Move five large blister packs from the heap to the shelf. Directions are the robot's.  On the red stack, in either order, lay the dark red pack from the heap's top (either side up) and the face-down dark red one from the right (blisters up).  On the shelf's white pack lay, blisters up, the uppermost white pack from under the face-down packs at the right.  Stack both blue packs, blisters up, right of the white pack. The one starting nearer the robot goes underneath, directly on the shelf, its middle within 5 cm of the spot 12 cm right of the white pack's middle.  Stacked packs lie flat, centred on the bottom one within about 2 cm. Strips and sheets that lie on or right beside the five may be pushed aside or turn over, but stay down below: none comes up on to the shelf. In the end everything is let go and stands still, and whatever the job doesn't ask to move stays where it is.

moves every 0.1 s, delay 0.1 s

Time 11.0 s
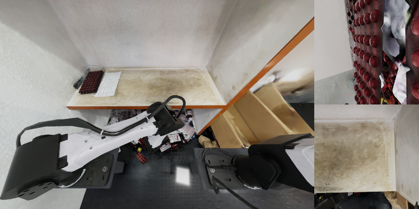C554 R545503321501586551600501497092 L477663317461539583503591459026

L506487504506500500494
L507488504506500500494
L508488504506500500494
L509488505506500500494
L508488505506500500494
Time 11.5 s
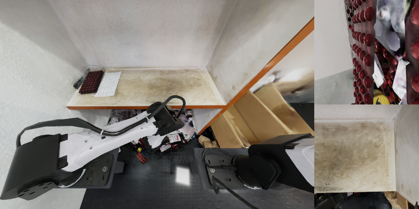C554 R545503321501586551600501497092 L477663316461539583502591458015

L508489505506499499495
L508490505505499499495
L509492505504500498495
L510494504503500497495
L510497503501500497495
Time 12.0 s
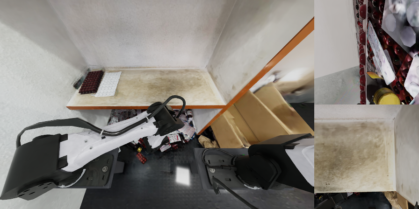C554 R545503321501586551600501497092 L476660317459533585500593463005

L509500502499501497500
L507501502499501497500
L504501501
L502501501499500499507
hold
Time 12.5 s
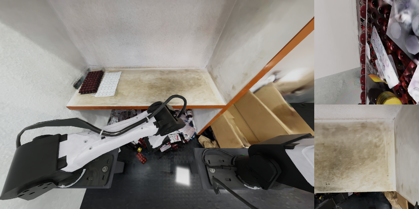C554 R545503321501586551600501497092 L477660317460534585501593464004

hold
hold
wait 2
L500493497
L500484495499501500500
L499475493499502501500
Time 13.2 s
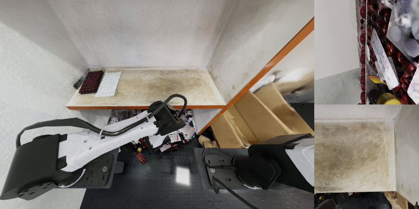C554 R545503321501586551600501497092 L478659317460535585502593463004

L494471491499502503500
L480465486490500511500
L469458483482498517500
L461451479474495520500
L458450477471492519500
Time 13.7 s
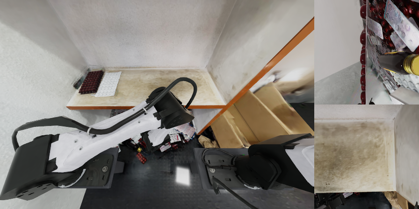C554 R545503321501586551600501497092 L473644312456543579488584448004

L455450474469489517500
L455451471468488516500
L460451470469490514500
L465452470470491513500
L472453472471494512500
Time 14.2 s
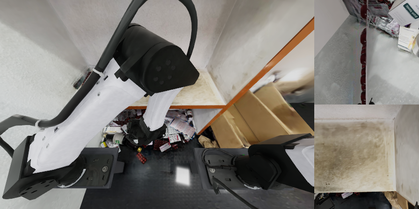C554 R545503321501586551600501497092 L457619301433556549479549416004

L477455475473496511500
L482456479474499510500
L486456483475501510500
L489455487475504510500
L492455491475505509500
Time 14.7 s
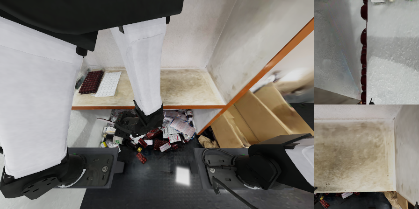C554 R545503321501586551600501497092 L450597293422557526478514403004

L495454496476506507500
L499454502477506505500
L502455509480506503500
L502456512482507503500
L501459514485506502500
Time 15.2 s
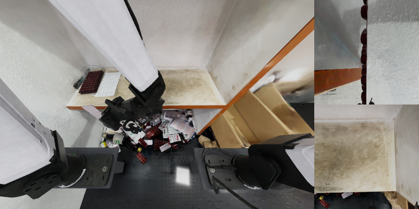C554 R545503321501586551600501497092 L449576292418556514473484405004

L500461514488506502500
L498464514492504501500
L497466514494504502500
L496468515498502501500
L496469516
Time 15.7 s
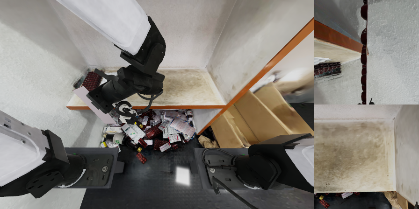C554 R545503321501586551600501497092 L449560296419558509470473408004

L495470518503499501500
L495472519506498501500
L494476519509495501500
L494478519512494501500
L494481519514493501500
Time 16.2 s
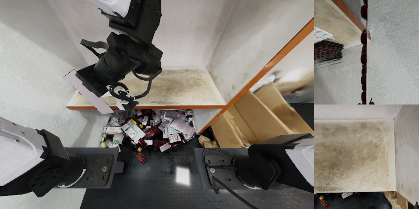C554 R545503321501586551600501497092 L448549301420560509474479406004

L494482519515492500500
L493484519516491500500
L493485519517490501500
L493487520519488501500
L493488522521487500500
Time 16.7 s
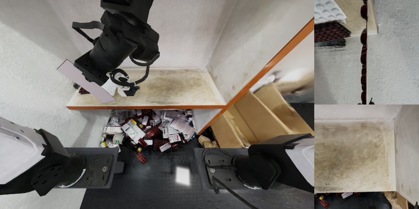C554 R545503321501586551600501497092 L447545307421561510485497401004

L492491525524484500500
L492494528527483500500
L492498531530481499500
L491500532531480499500
L489502534532477499500
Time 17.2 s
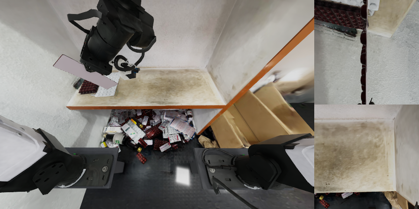C554 R545503321501586551600501497092 L446542315423563513508529405004

L487504535534476499500
L483509537537474499500
L480511537538472499500
L477515537538471500500
L475518537539470501500
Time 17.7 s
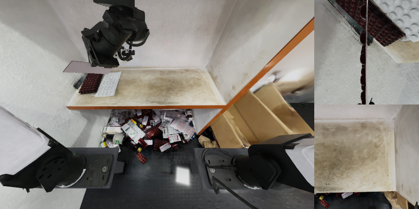C554 R545503321501586551600501497092 L442546328424563515540564434004

L471522535539470501500
L469524534539470501500
L470524528534474502500
L472525523529477503500
L480516514518485505500
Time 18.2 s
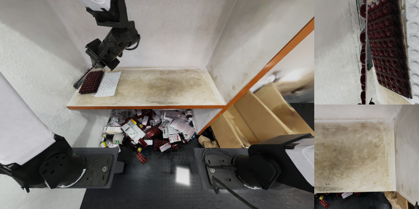C554 R545503321501586551600501497092 L433557341422560516559580490004

L486509506509491505500
L491503504504496505500
L492502504502497505500
L492502503501498506500
L492502503501498506500
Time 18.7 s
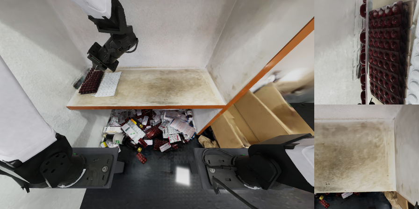C554 R545503321501586551600501497092 L430559343420558515559580504004

L493502503500499505500
L496501503
L498499502
hold
hold
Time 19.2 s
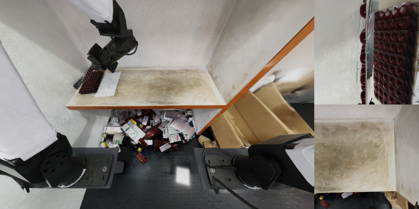C554 R545503321501586551600501497092 L428560343417554514555583505004

hold
hold
hold
R499514495494495493460 L498507499499498499500
R499527491489489487460 L496512498498496499500
R498545485481481478476 L495517496498494499500
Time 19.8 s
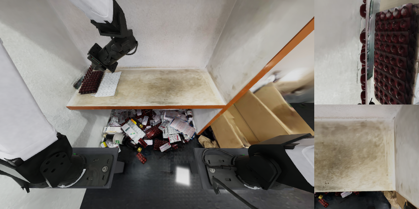C554 R544504320502587549600499499062 L428560344417554514555583505004

R499555483476476472493 L495518494498494498500
R501557481474472469500 L495518493497493498500
R504555481475470469500 L495518493497493498500
R506551480475468470500 L497514494498495498500
R507548479474468470500 L500508495499497497500
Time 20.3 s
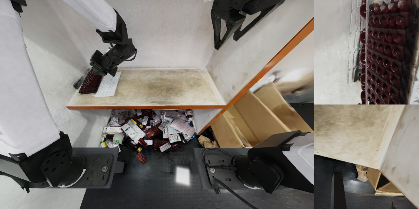C554 R543527312521596521589473536047 L425567343416553506554584508004

R507547479473467470500 L501503495499498497500
R508546480473467471500 L501502496
R510542480474468473500 L501502496
R510539482475469474500 L501502496
R510536484478470477500 L501501497
